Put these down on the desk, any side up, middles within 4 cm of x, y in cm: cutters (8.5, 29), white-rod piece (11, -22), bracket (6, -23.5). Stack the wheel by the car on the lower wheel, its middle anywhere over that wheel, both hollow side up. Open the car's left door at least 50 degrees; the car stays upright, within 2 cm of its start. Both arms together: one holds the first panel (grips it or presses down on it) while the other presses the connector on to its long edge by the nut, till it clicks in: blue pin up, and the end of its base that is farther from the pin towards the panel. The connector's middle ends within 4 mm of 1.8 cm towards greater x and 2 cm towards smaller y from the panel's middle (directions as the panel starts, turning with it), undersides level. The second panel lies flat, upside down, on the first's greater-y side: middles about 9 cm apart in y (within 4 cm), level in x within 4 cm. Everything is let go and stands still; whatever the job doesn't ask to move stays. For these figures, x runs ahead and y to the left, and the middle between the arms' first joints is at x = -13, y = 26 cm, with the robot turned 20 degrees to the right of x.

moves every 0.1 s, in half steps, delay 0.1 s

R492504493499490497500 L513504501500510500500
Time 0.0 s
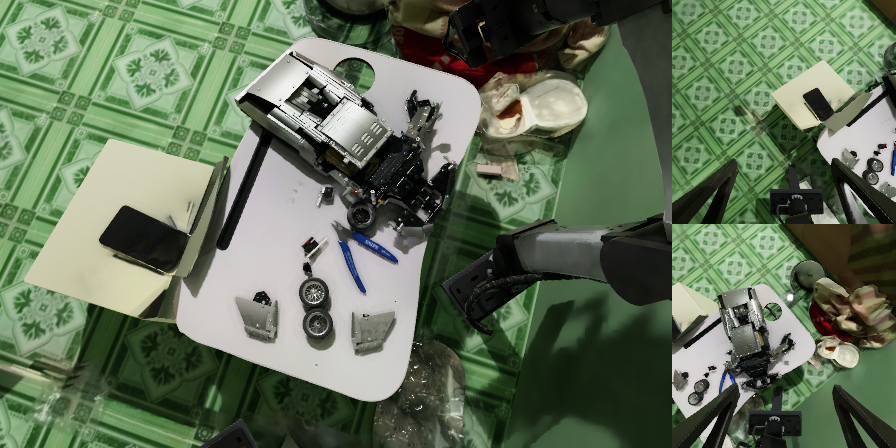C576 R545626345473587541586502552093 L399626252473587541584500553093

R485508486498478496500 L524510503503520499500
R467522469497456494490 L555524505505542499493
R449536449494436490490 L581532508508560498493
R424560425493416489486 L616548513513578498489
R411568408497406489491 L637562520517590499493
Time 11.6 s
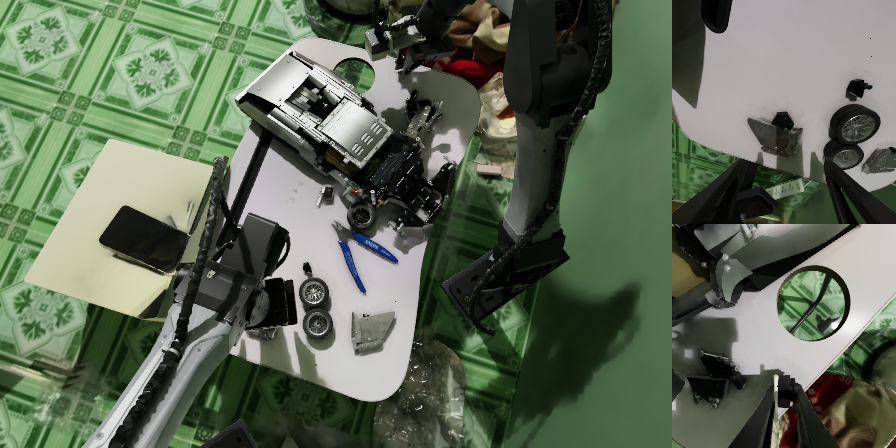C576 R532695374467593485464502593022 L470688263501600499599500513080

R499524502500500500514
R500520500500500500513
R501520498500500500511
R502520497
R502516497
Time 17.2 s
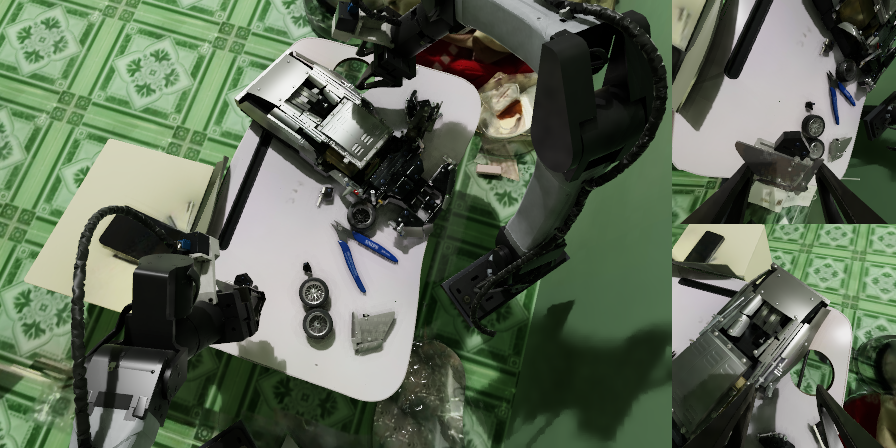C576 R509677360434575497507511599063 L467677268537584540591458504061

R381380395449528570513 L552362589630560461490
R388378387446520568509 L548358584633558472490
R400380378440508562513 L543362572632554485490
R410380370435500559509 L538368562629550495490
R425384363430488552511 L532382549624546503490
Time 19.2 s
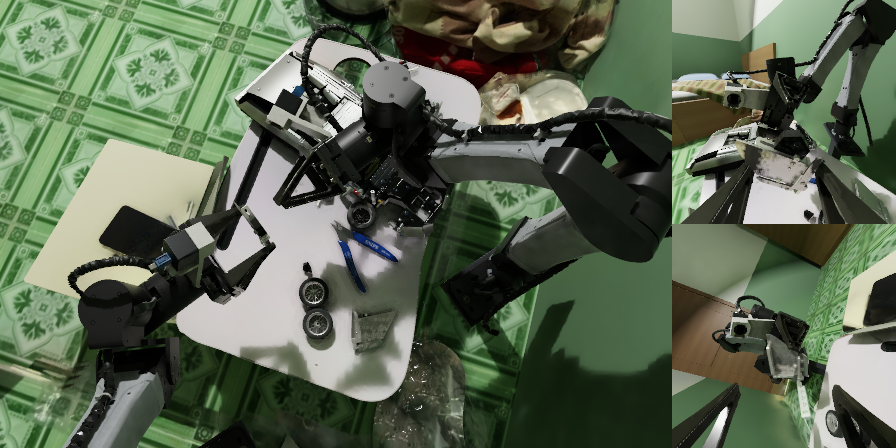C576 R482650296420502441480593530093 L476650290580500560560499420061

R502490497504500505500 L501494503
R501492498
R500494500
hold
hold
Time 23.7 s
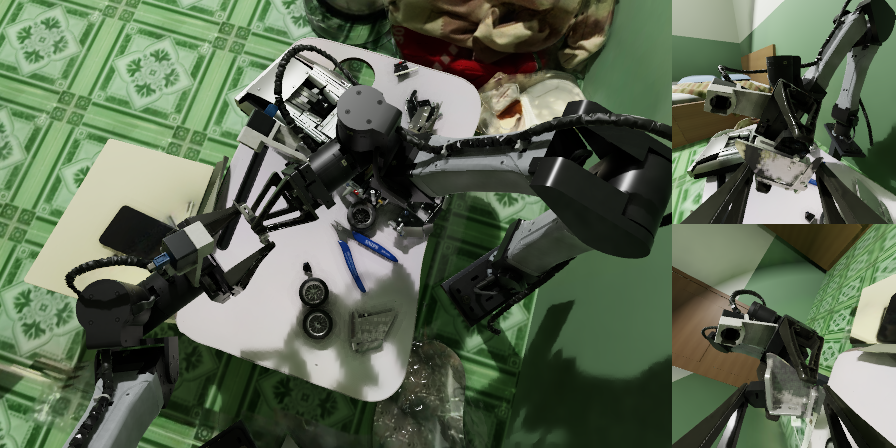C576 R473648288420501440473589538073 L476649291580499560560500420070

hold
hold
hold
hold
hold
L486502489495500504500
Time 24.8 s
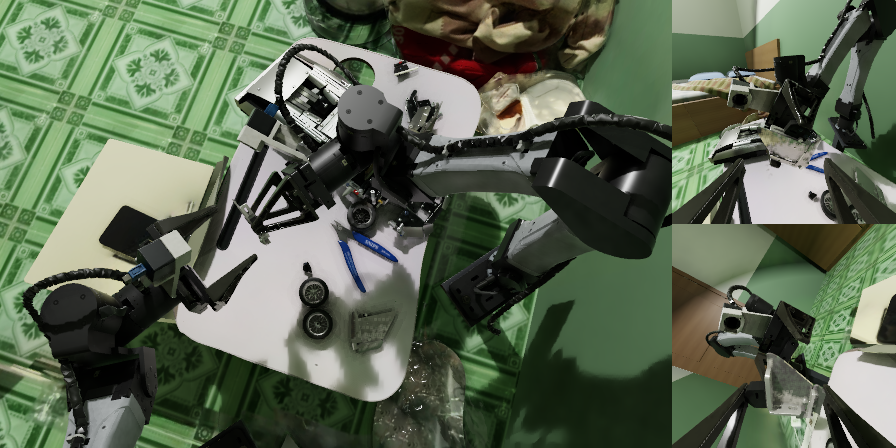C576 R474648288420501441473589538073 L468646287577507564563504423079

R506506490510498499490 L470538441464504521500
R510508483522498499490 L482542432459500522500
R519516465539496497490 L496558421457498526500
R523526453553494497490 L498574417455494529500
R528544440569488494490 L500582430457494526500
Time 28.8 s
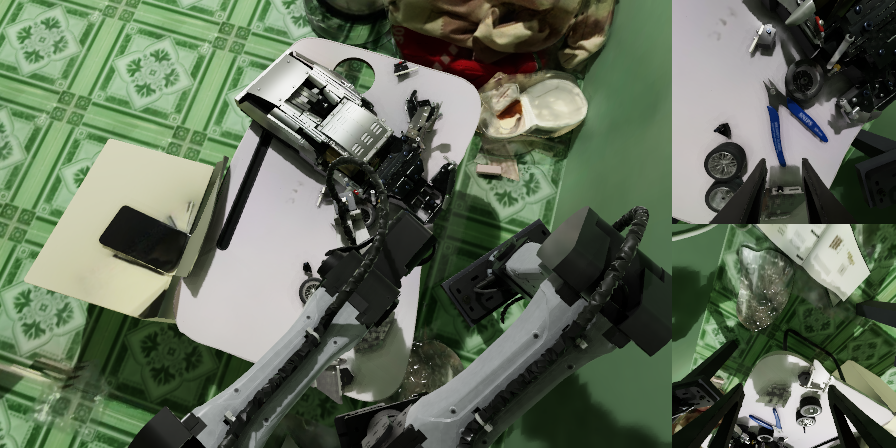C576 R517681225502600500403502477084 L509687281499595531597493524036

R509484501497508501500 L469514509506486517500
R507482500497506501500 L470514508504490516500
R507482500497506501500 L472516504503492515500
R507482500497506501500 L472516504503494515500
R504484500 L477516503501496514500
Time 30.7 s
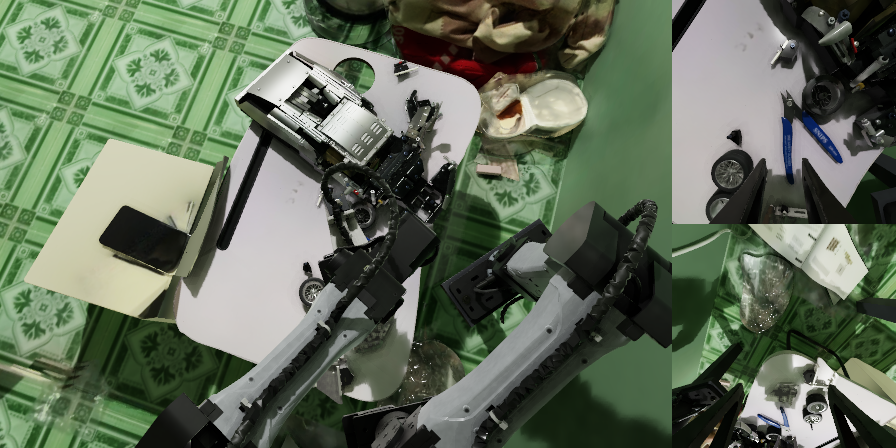C576 R519679224501600499402501482084 L505689283488593535595500532036

L503498499498502499487
L503498499500500500493
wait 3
L501512510
L503524518500496500500
L501542526
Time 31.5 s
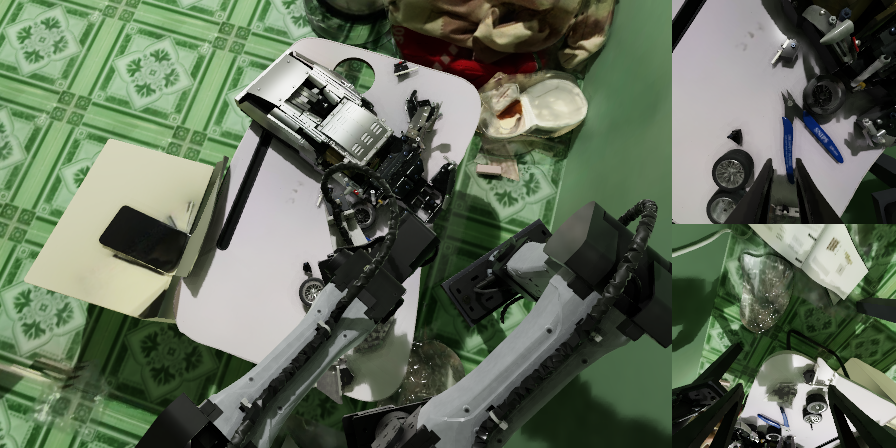C576 R519679224501600499402501482084 L504689283488593534595501532024

L502556532
L501550533
L501542531503498495500
L501526522
L502520513
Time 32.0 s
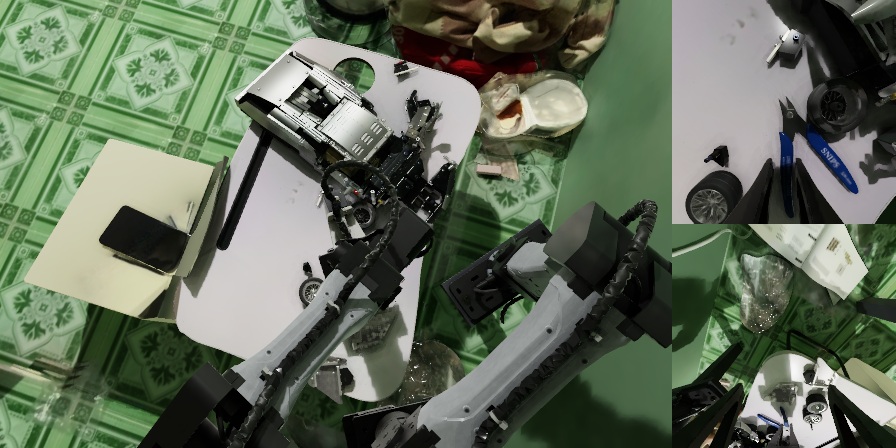C576 R519679224501600499402501482084 L504697287487593534594501534024

L500516507
L501516503
L499516502
L497516501
L497514501
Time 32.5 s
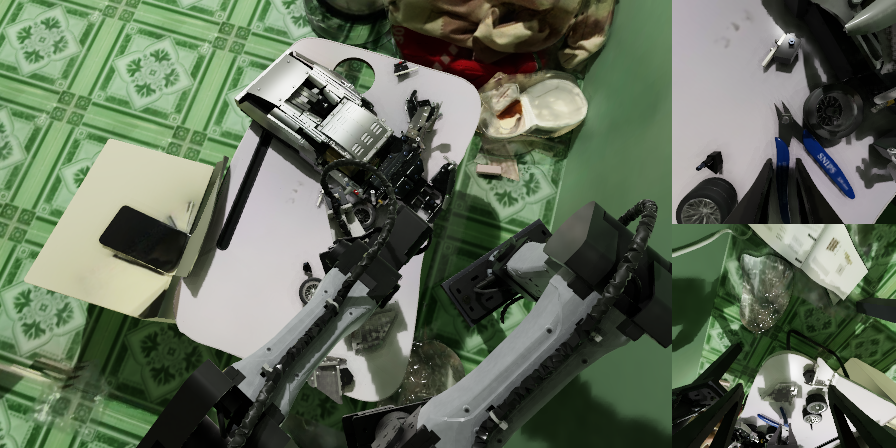C576 R519679224501600499402501482084 L505698288488593534594500533024

L497508501
hold
hold
hold
hold
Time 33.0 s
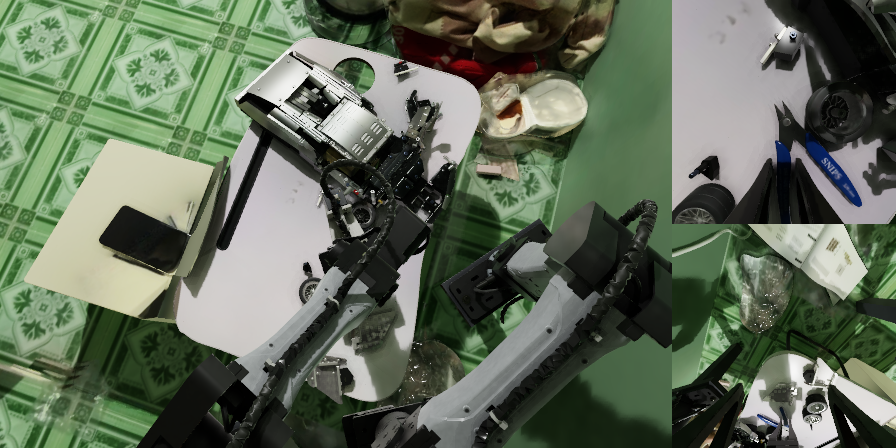C576 R519679224501600499402501482084 L504699288488593534594500533024

hold
L500500500500500500476
L500500500500500500476
L500500500500500500487
L500500500500500500487
L500500500500500500487
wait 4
L500484500
L500470500
L490440497500494500490
L485412494500488500490
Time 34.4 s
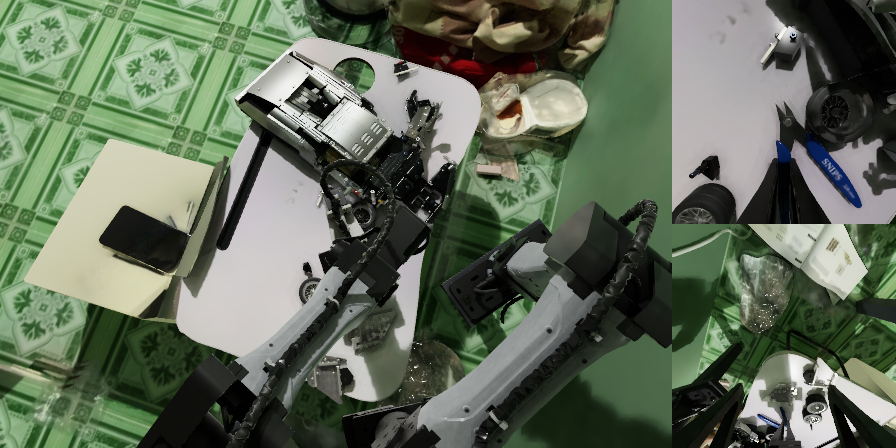C576 R519679224501600499402501482084 L504699288487593533594501533013

L446402477504466498490
L412400460506448494490
L373418439506436497490
L352442429504432500490
L349474425503432502490
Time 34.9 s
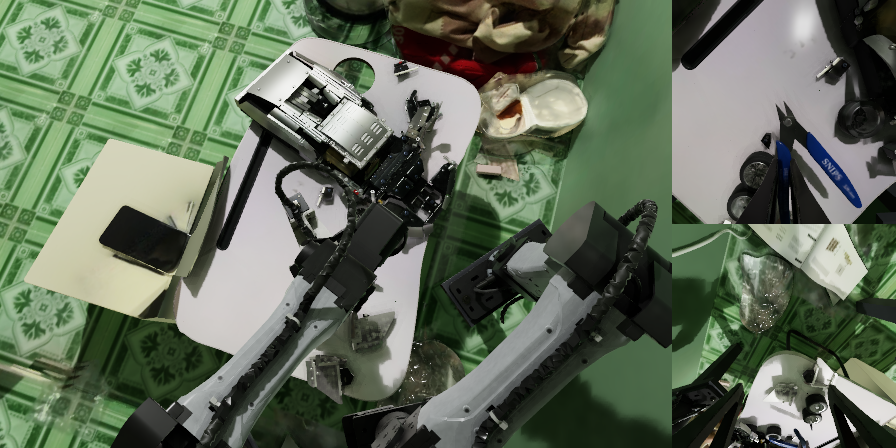C576 R519679224501600499402501482084 L491688281482594528585500553013

L353490427505434503490
L373508439507438504490
L391520452509440505490
L427534473511454504490
L455542490514466504490
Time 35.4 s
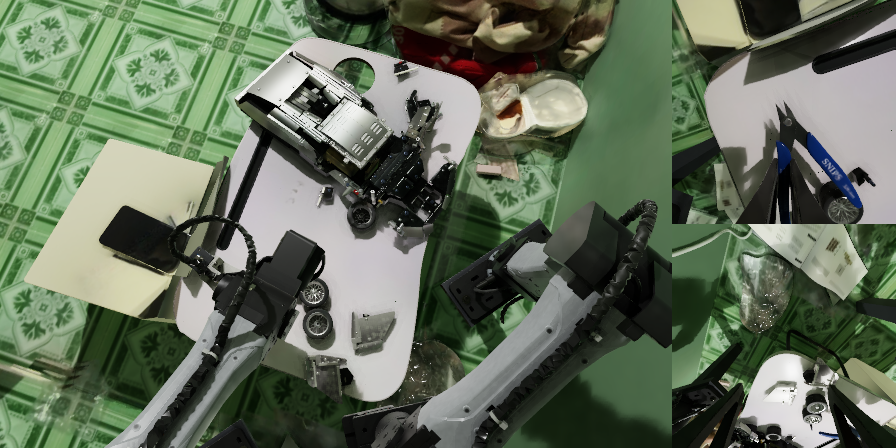C576 R519679224501600499402501482084 L465692266471595515557505582013

L481534505515480502490
L493526517515488502490
L496514519512492503490
L495504516510494503490
R498500508503514502500 L495498509508496502514
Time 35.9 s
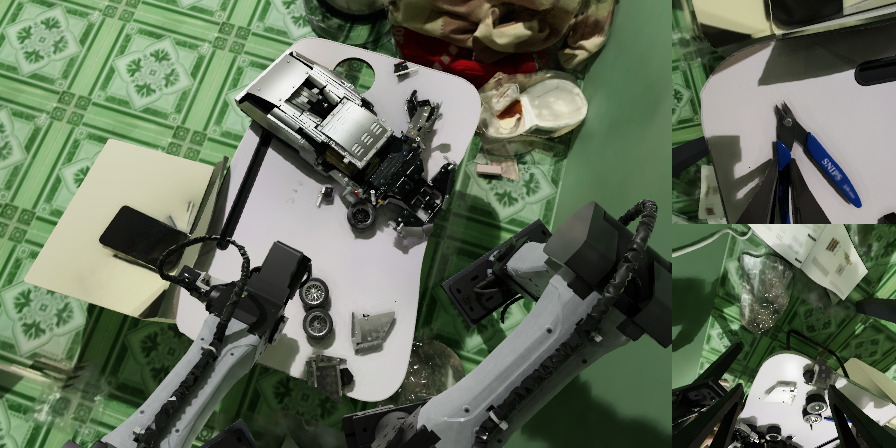C576 R519679224501600499402501482084 L462699265470594515549502587013

R495498516507528504500 L495498504505496503512
R489496535513560510493 L494498503502496504510
R483492553520586514493 L495496501
R479492576526612520491 L495480501
R475490594530628524494 L495462501
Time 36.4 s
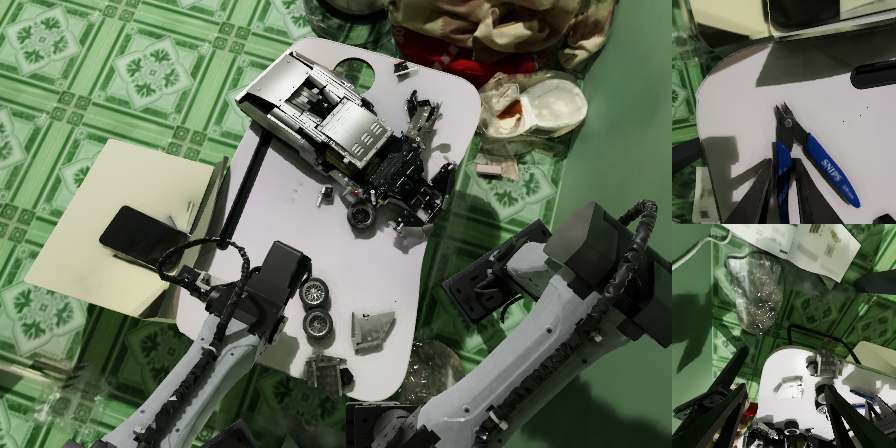C576 R517678227498600504400498508077 L462699265469594517548500588024

R469490612531638530491 L481424496
R469492623532640533494 L470388492
R469496635533640538491 L434374475
R469496639533638543494 L403380456
R466498645533636550491 L390418442495506504500
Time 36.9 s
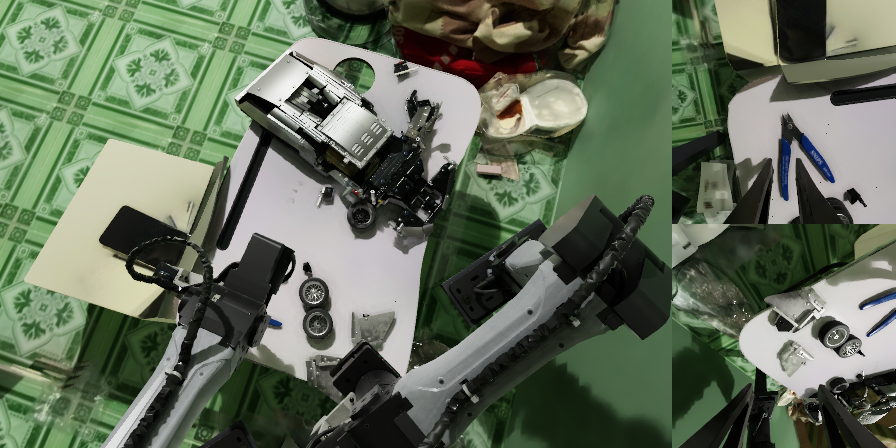C576 R511679245494597524438477575063 L456686266470593519544496590024

R463498645535634555494 L398450440490510506500
R462502647536630561491 L429486447487514506500
R458504645539628565493 L452502460488516505500
R457514644541624568490 L479502476492516502500
R454520640542622571493 L493496489497512501500
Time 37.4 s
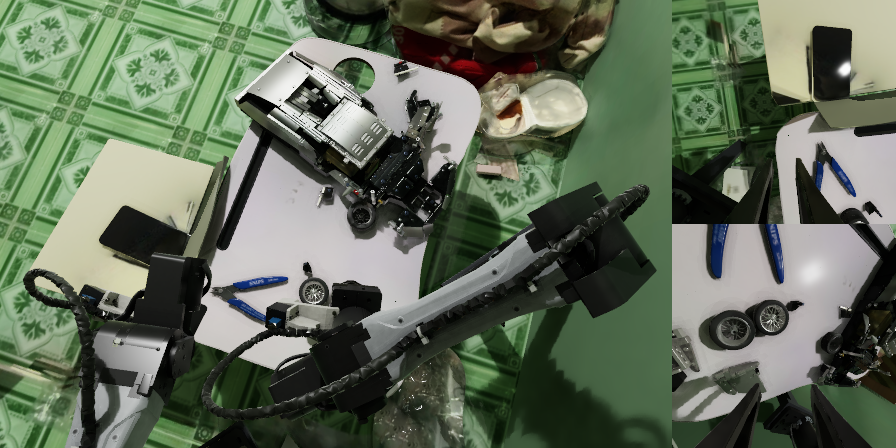C576 R505680271496588546521455587049 L438679257467593516543500590024

R457526635546618576494 L504490500501510498500
R459526632547614581500 L504492500504508498500
R464528620551608583500 L504492500504506498500
R467530611552602584500 L504492500504506498500
R472526590549588578500 L506492501
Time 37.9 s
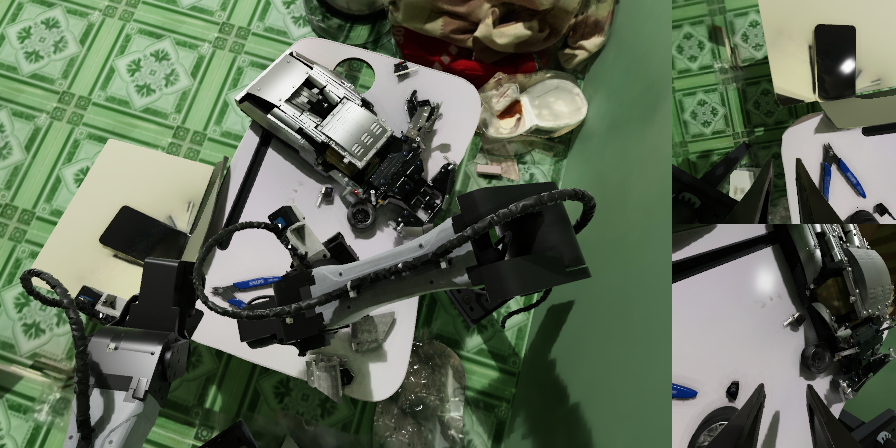C576 R498687293505575566586464535042 L437679256467593516546501589024

R474520575547576574500 L504496500
R475504557540558563500 L504498500
R479496548535544551500
R488490537527528532500
R493488528521516519500
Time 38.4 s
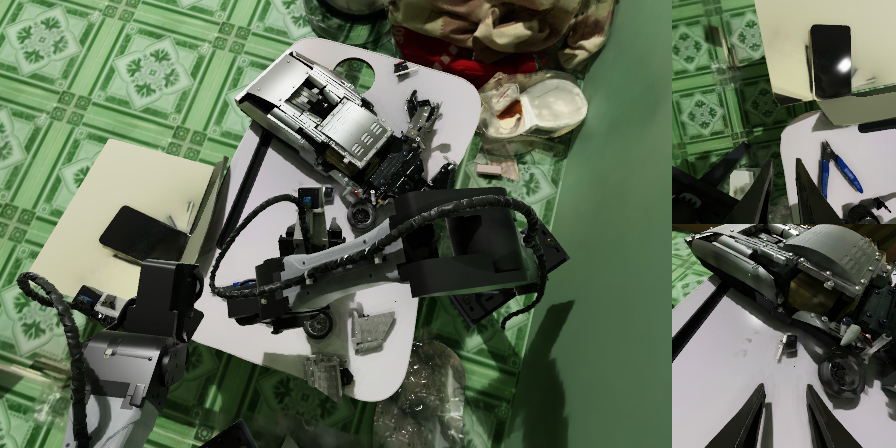C576 R495694302511564576599494491042 L438678256468593518547500588024

R496486523515508509500
R498486522514504504500
R498486520513502501500
R499488521512502500500
R500490519510500499500
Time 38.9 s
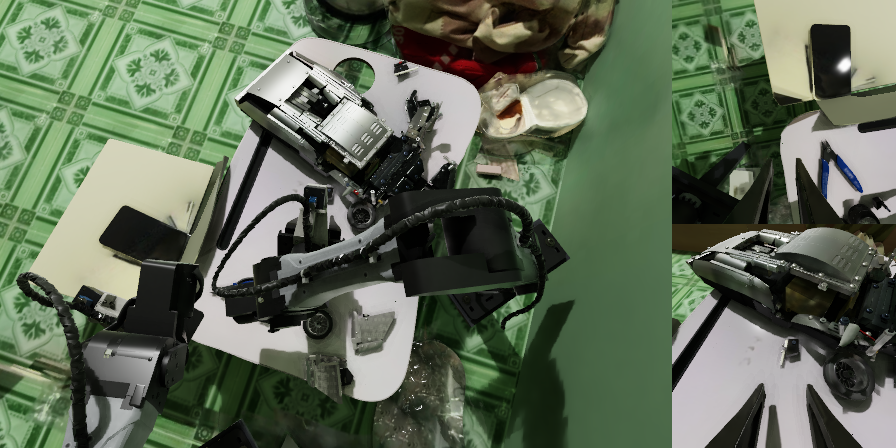C576 R494693303511561578599502485042 L438678256468593518547499588024

R504492514508500498500
R505494508505498496500
R506498501
R505500499
R505502499
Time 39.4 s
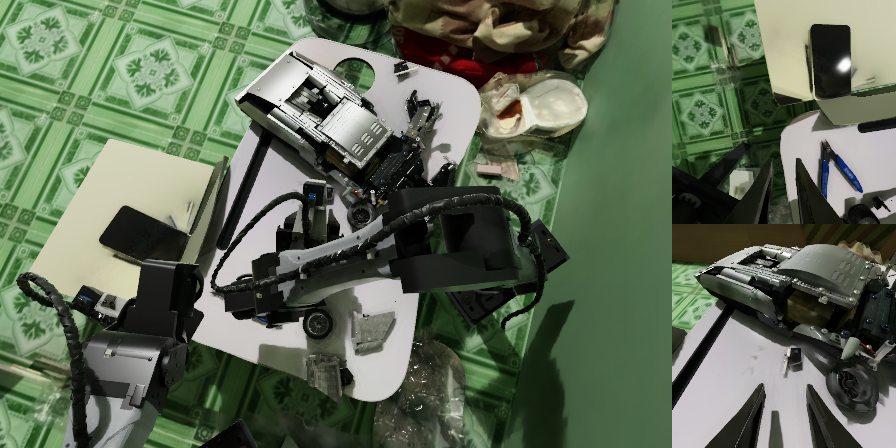C576 R494692306511558581599503485042 L438678256468593518547499588024

R504502498
R504502498
R504502498
hold
R503504499
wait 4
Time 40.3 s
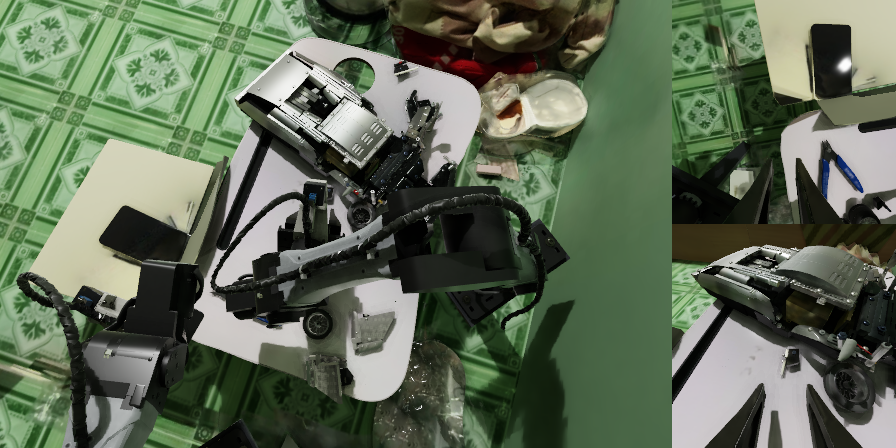C576 R495692306511558581599501485042 L438678256468593518547500588024

hold
R503508511499510502500
R506514522499520502500
R510526538499526502500
R510530550498526503500
R509526545499518506500
R503524534499510509500
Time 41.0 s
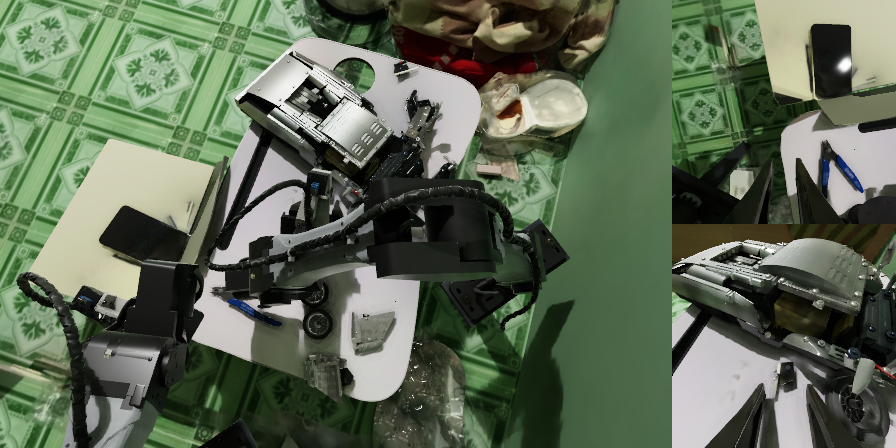C576 R498696312521557579597498475042 L438678256468593518547500588024

R497518517499504509500
R493512508499502506500
R489506503499500506500
R489506503499502506500
R489506503499502506500
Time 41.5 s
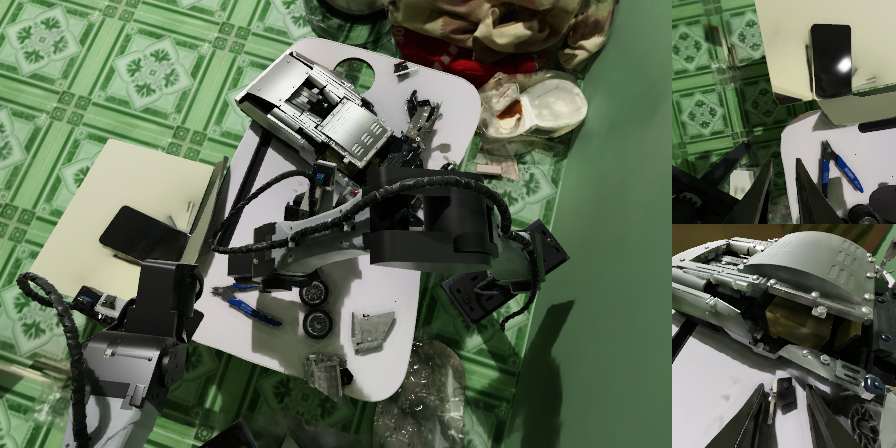C576 R499698315523557579596499473042 L438678256468593518547500588024

R490506501499502506500
R490506501499502506500
R493506500
R494506499
R494506499
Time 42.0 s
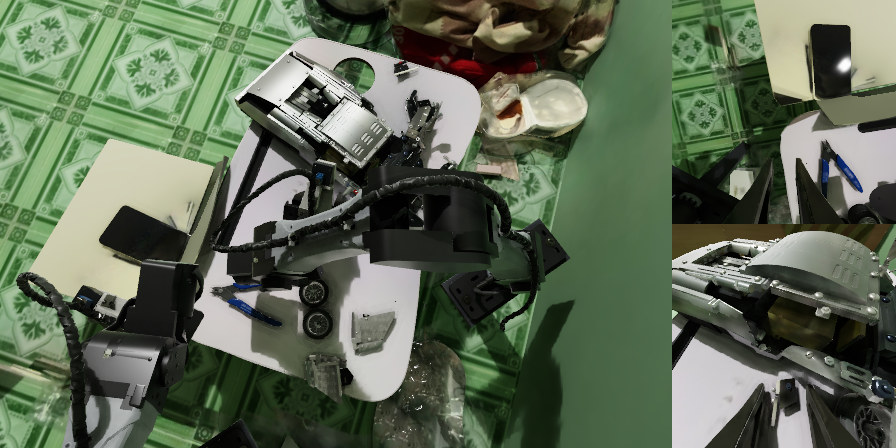C576 R498698315522557579596500473042 L438678256468593518547500588024

R497506498
R497506498
R499504497
R499504497
R499504497
R499504497
R499504497
R499504497
R499504497
R499504497
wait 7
R498502499498500499460
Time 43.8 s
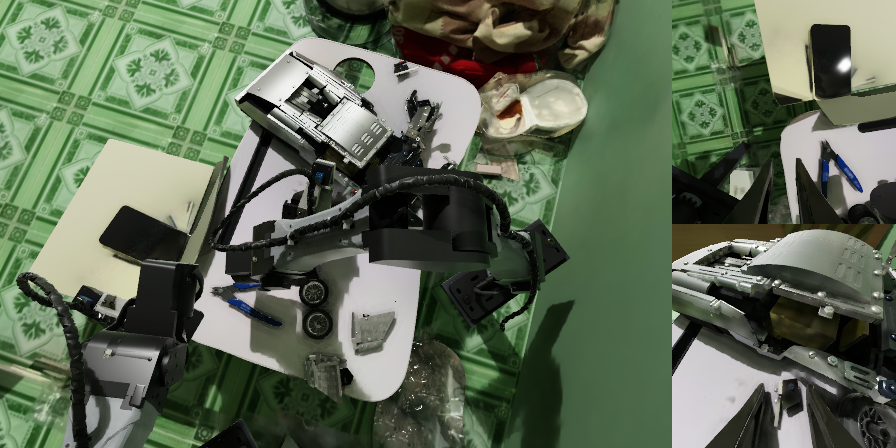C576 R498698316522557579596502472042 L438678256468593518547500588024

R499502497500500500460
R505502499499500497479
R505502499499500497479
R505502499499500497479
R505502499
R505502499
R505502499
R505502499
R505502499
R505502499
R505502499
R505502499
R505502499
R505502499
R505502499
R505502499
R505502499
R506494494
R503484490
R502472485
R501458482
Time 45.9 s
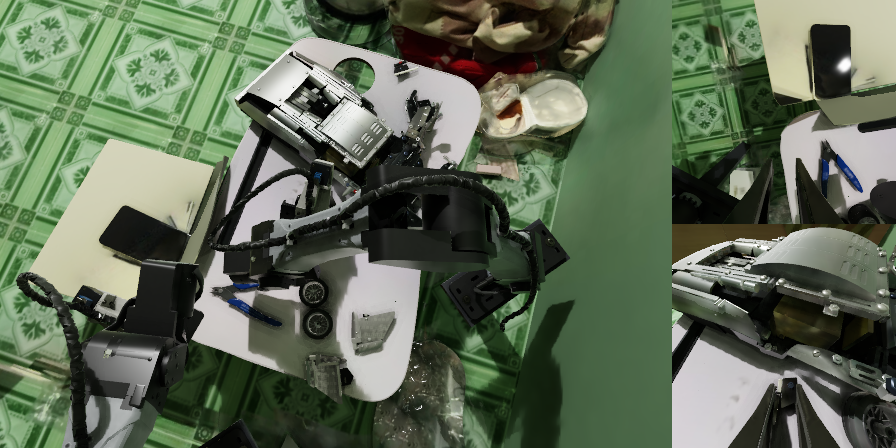C576 R497698315522558579596503472022 L438678256468593518547499588024

R504452481
R507446483504498493490
R513446494508496491490
R515448502510496492490
R517452507511496493490
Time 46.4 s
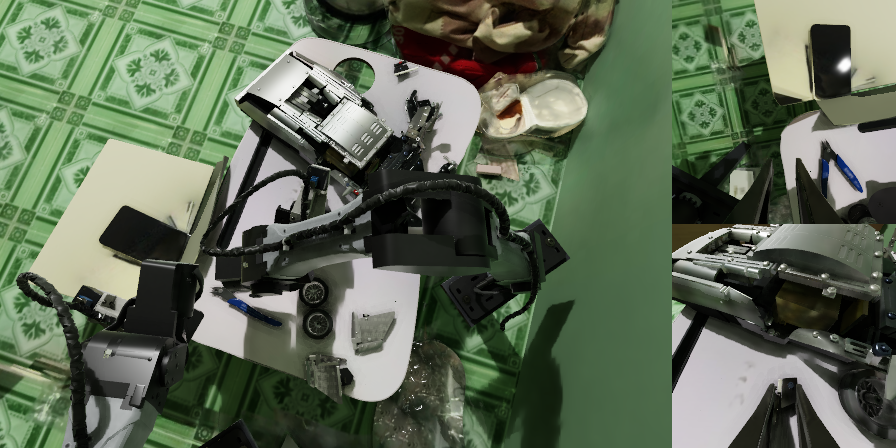C576 R495697311522563575595503470022 L438678256468593518547499588024

R514452508513494494490
R514450508513494494490
R514450508513494494490
R513452510513494494490
R511460509512496495490
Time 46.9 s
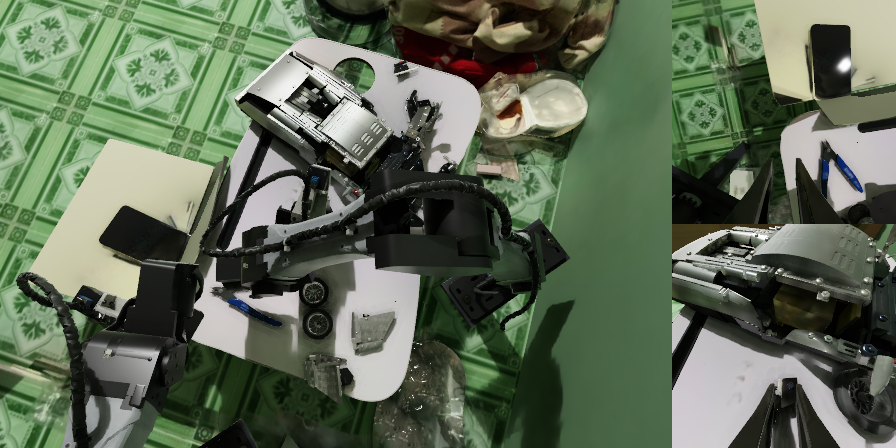C576 R495695311522563575595502470022 L438678256468593518547499588024

R509474508510496494490
R508490507508498495490
R505498503
hold
hold
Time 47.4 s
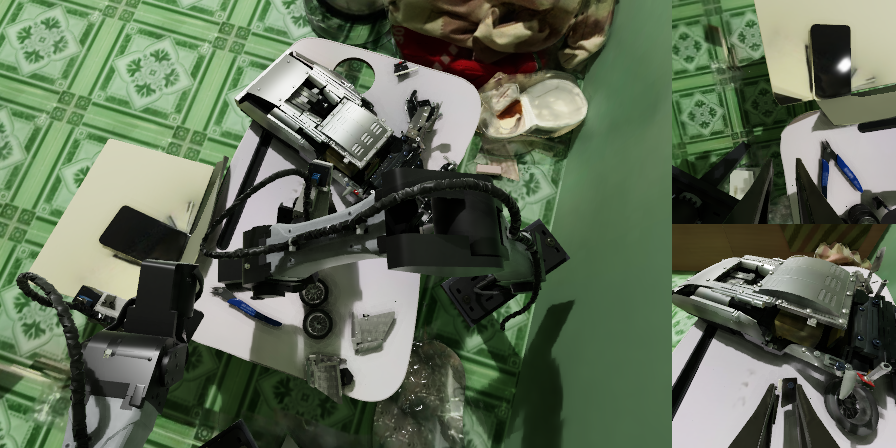C576 R497691312522558579596501472022 L438678256468593518547499588024

hold
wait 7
L495490504
L491478507
R497492489490502497490 L478458517
R498482480482502492490 L466446522
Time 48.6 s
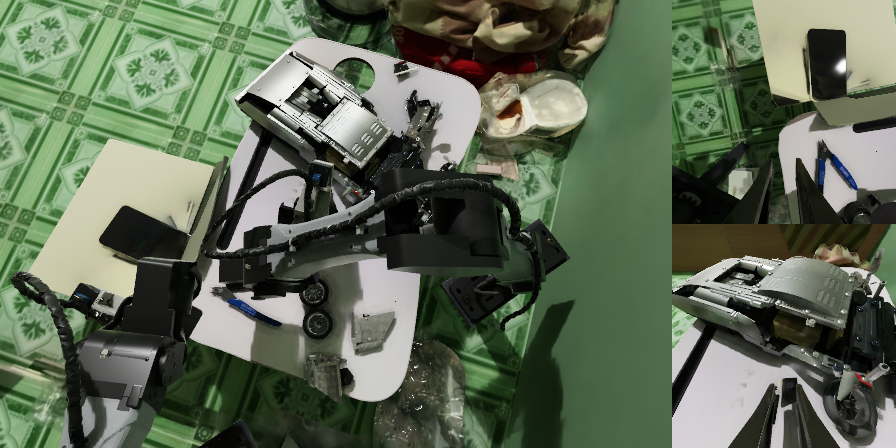C576 R497691312522558579596501472022 L437675258468593519547498588024

R497452461459502483490 L458452524
R499428446441502474490 L459466522491504499500
R520400451413492474490 L468490516488506497500
R545384464392484474490 L477504512488506497500
R576396510390468486490 L500512512491516495500
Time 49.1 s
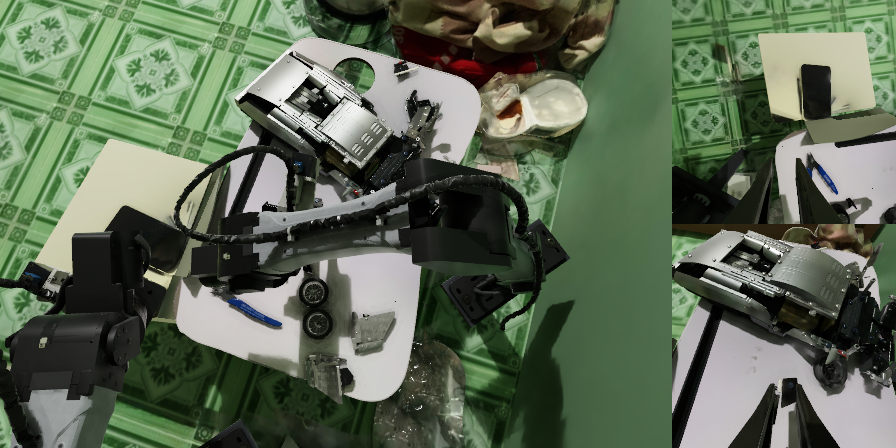C576 R494681306525576560596489474022 L429665263466592520544497590024

R584416543395456501490 L521514512495524492500
R586450567414442519490 L550514522501542491508
R574474579430432533490 L571516533504558489508
R556494594452426546490 L604522548511578486513
R538500608468422558490 L625528555515592486508
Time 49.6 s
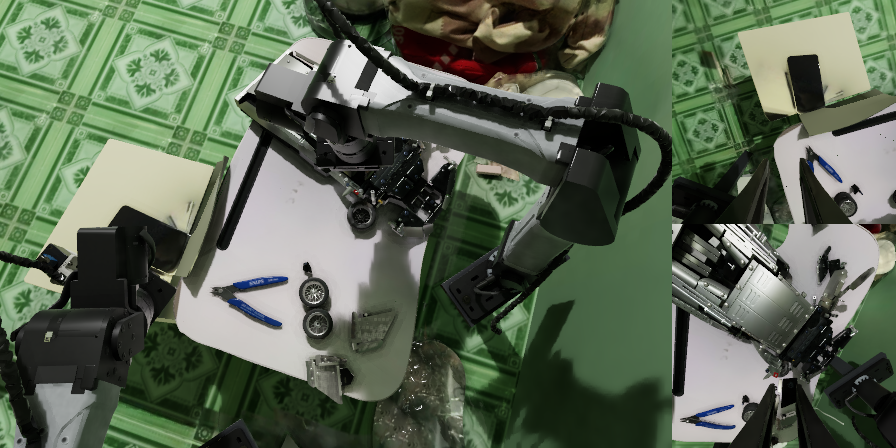C576 R514666321513598515599487497022 L434666266472593525561497579033

R533510624489420566490 L644536567520600486512
R532512635506418573490 L653540574523602488508
R532520642525416575490 L657542581529600490512
R533520649543414577490 L659546585531600491508
R535530646564414573490 L659552585535600493511
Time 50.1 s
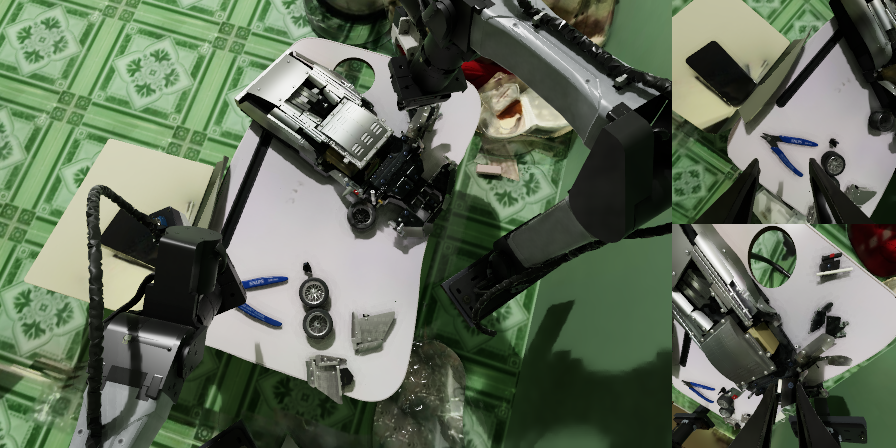C576 R532672345478597504594520527022 L459673277498590543595488530052

R537540645580414568490 L659550585539600493507
R534556620591418558490 L658548582545600494509
R531556604602424551490 L655544580549600492506
R518540583603434542490 L641538572551594493500
R513526573602444535490 L629532565552588491500
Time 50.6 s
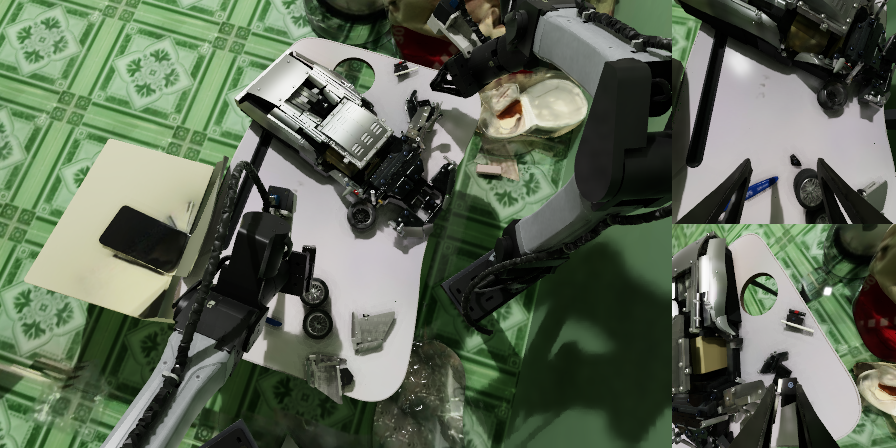C576 R546688362445581519569531566022 L485685290526582550595487471066

R504504565589456527490 L609522551549578492500
R500494556576466521490 L595518540546570490500
R495478548555474516490 L576508529537558492500
R492474537540482514490 L562504520531546491500
R491474527528486512490 L547498511523534493500
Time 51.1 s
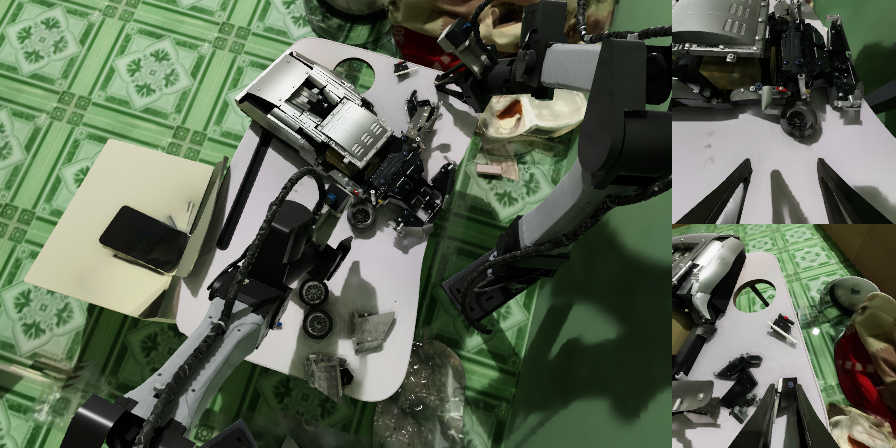C576 R549695368432565534552510585022 L500692299547572551576496435066

R492478521521490512490 L534492509517524491500
R494482515516492512490 L527492505512516491500
R494484515514494511490 L524494503510512492500
R496486511511494509490 L521496503507510492500
R494490506508496507490 L519500500506510494500
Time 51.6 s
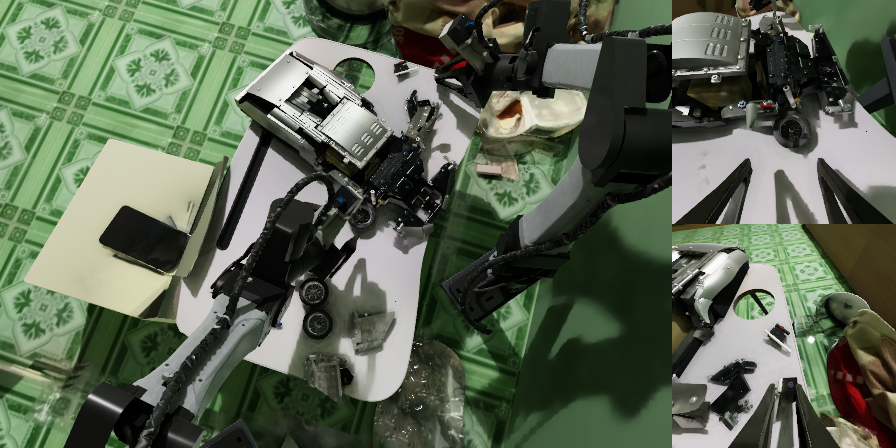C576 R548693370429561537549504587022 L503691301552568552571500429066

R496494502 L517502499503510495500
R499496502 L511502497502506497500
L505500499
hold
hold
